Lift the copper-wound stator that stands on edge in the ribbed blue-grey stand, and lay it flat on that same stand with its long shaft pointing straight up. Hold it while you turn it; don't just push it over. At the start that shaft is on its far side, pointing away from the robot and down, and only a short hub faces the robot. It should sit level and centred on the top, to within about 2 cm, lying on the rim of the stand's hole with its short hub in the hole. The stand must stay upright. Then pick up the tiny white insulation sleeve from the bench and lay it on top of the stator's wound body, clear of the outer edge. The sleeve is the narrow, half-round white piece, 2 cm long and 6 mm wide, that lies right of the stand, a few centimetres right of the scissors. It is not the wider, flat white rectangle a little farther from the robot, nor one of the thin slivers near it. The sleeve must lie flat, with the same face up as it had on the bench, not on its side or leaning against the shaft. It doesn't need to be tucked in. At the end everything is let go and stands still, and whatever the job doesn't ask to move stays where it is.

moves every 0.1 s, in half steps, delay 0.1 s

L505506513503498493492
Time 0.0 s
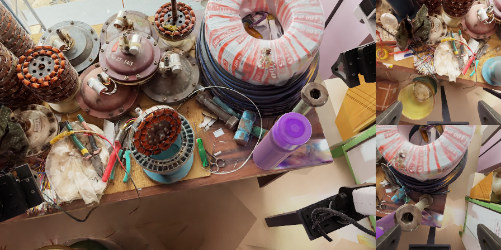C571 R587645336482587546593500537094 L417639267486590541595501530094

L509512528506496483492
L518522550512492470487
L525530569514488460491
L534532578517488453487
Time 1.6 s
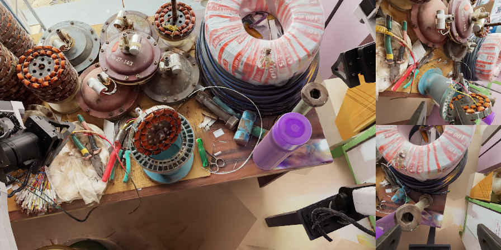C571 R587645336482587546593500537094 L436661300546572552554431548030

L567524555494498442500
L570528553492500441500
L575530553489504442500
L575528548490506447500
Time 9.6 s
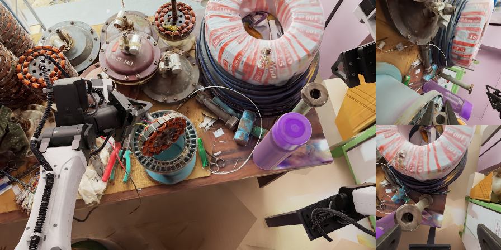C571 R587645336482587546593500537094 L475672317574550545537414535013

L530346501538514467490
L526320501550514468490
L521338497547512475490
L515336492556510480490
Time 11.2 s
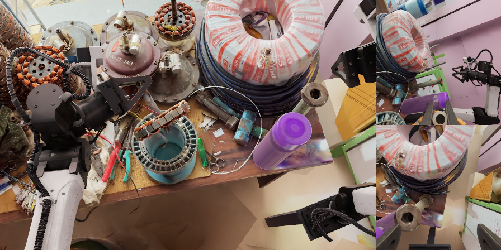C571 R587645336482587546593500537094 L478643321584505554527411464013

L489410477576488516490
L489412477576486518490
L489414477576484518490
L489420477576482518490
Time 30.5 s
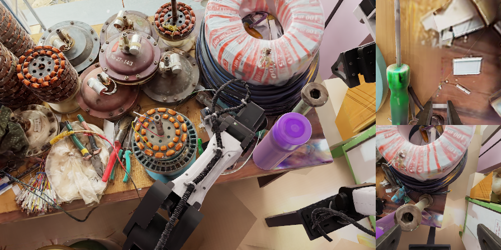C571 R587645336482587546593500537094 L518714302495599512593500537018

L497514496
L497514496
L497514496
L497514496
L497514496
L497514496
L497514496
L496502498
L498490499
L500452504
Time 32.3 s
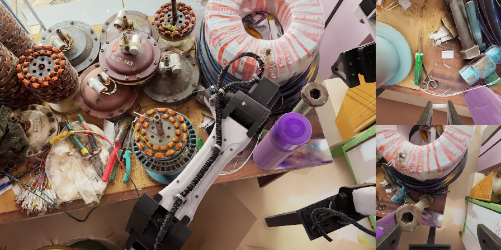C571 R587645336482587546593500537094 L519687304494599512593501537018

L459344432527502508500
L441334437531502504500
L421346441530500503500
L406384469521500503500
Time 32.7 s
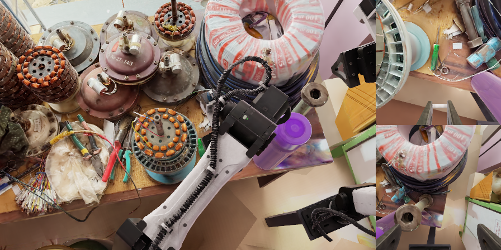C571 R587645336482587546593500537094 L513667293491598520593502536018

L398416492514500504500
L397442512510500502500
L401456513507504503500
L420460505508508502500
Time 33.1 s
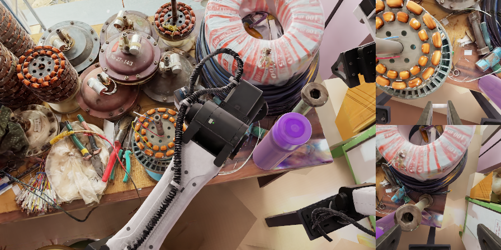C571 R587645336482587546593500537094 L499662293488597519591504540018

L439458503512510499500
L457460502513510495500
L469462505516510494500
L484462506517508492500
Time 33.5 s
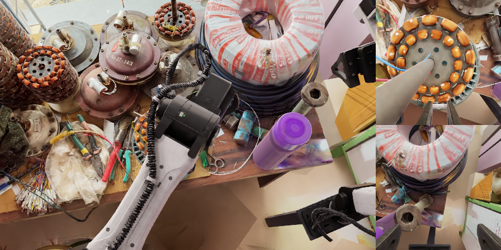C571 R587645336482587546593500537094 L490662293485598516592508539018

L495460506518508491500
L501458507519508491500
L502458505518506491500
L502458505518506491500
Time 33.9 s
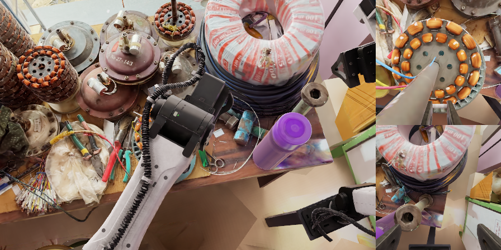C571 R587645336482587546593500537094 L489662294485598516592508538018

L500458504518506491500
L500462504517504492500
L501472503511502494500
L501488503506502496500
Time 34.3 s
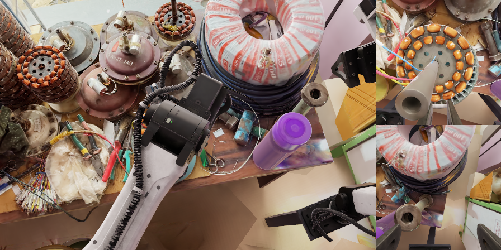C571 R587645336482587546593500537094 L489657293489597523593502536018

hold
L501504503
hold
hold
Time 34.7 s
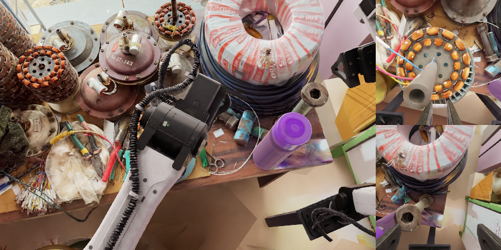C571 R587645336482587546593500537094 L489657294490597524593501536018

hold
L498510508497496501500
L497520516495496502500
L497520516494496504500
L500528520494496504500
L504532520491498505500
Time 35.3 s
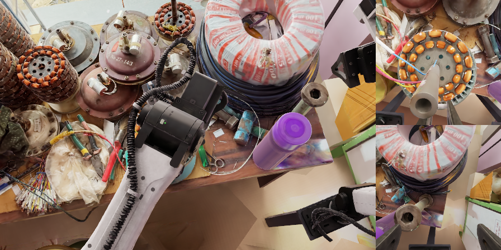C571 R587645336482587546593500537094 L488658295489597523593502537018

L504532520493498506500
L504530520493498506500
L505526518494498504500
L504526515494498504500
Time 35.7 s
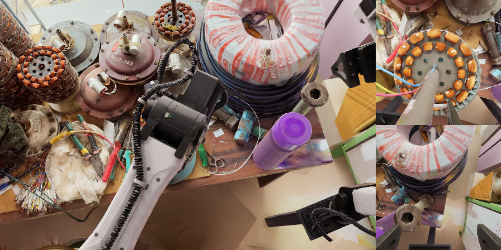C571 R587645336482587546593500537094 L488661296487597520593505538018

L504526515494498504500
L505520513494498504500
L506518511
L504514511
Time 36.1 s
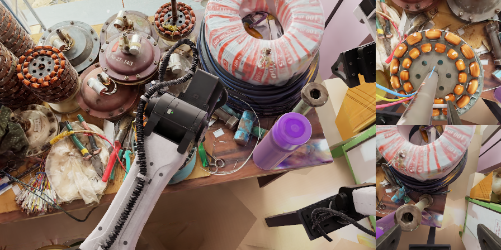C571 R587645336482587546593500537094 L488663296486597518592506538018

L504512511
L504510511
L504510511
L503510508
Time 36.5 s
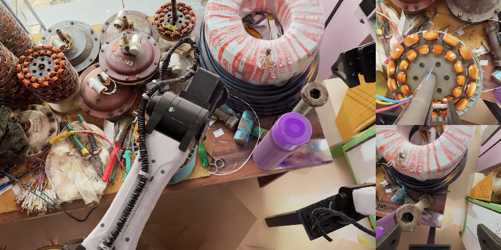C571 R587645336482587546593500537094 L488664297486597518592506538018

L501506503
hold
hold
hold
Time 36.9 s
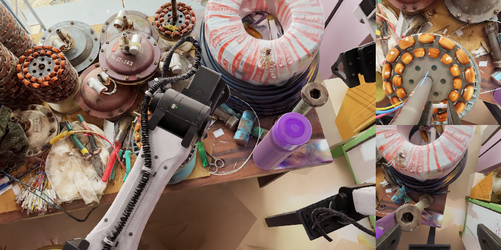C571 R587645336482587546593500537094 L489664298486597518592506538018

hold
L497502496
L497502496
L497502496
L497502496
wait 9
L499502497499500502514
L498500499500500500507
hold
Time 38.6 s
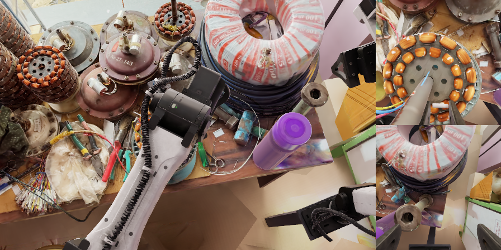C571 R587645336482587546593500537094 L488664298485597517592507538026

L504500502
L505492498
L508482493504502500500
L517456473516502503500
L526430455531504505500
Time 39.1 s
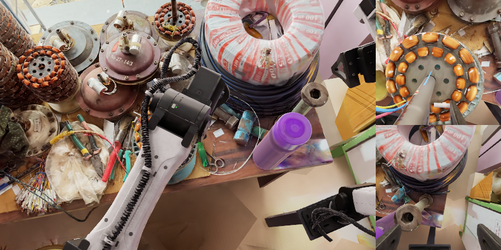C571 R587645336482587546593500537094 L488664297484597517592508539026

L531412439542504509500
L527396433553504509500
L516404452554500507500
L507424466550498506500
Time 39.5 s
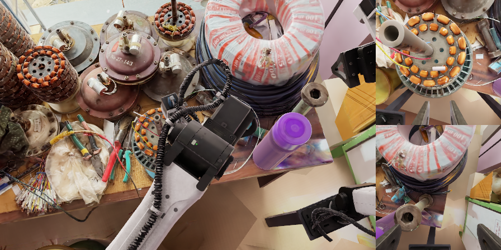C571 R587645336482587546593500537094 L494656287481593531594508534026

L502446486541496506500
L502456492534496503500
L501460503529496498500
L500462504524496496500
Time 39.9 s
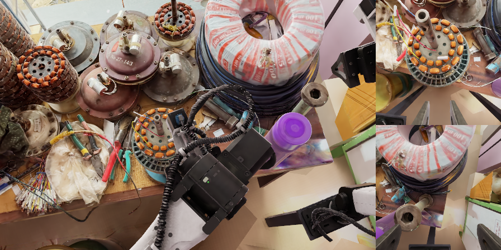C571 R587645336482587546593500537094 L495652281475587542593510535026

L499464506521498492500
L501466507519498493500
L502466505517500492500
L502466505517500492500
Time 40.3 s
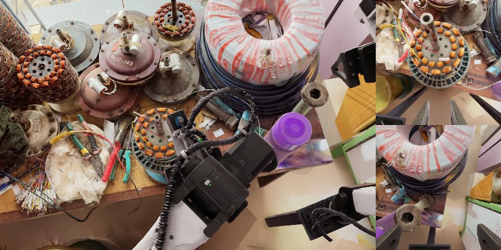C571 R587645336482587546593500537094 L495651281474586544593509537026

L503470504515500492500
L503478504511500494500
L503492504505500498500
L505502504
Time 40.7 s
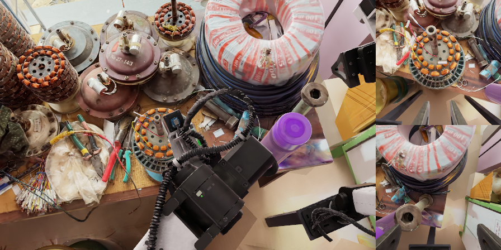C571 R587645336482587546593500537094 L495647281477583550593503537026

L504506502
L504506502
L504506502
L502506501
L502506501
L502506501
L502506501
L502506501
L502506501
L502504501
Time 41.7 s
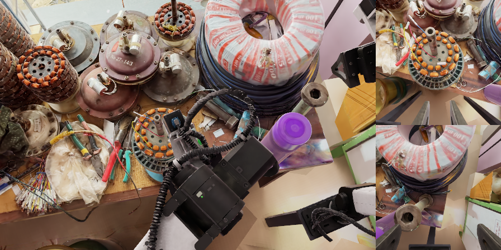C571 R587645336482587546593500537094 L495648282477583550593504537026

hold
hold
hold
hold
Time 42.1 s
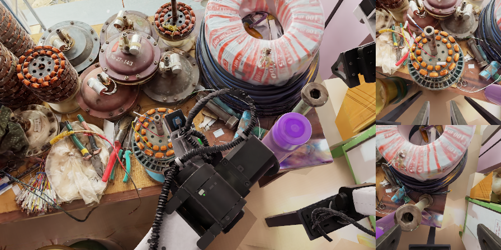C571 R587645336482587546593500537094 L495648282476583550593504537026

hold
hold
hold
hold
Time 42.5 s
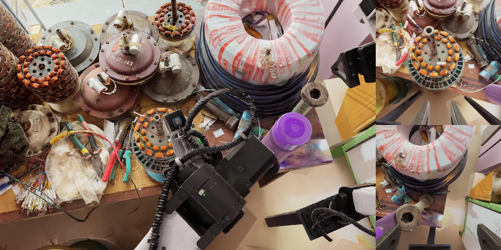C571 R587645336482587546593500537094 L495648282476583550593504537026

hold
hold
hold
hold
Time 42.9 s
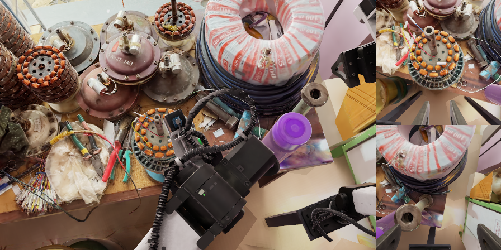C571 R587645336482587546593500537094 L495648282476583550593504537026

hold
hold
hold
hold
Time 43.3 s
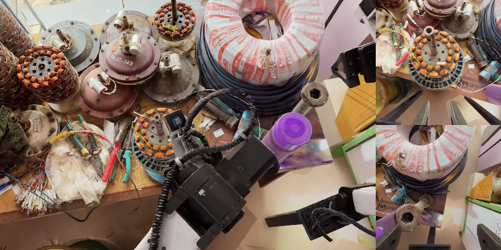C571 R587645336482587546593500537094 L495648282476583550593504537026

done
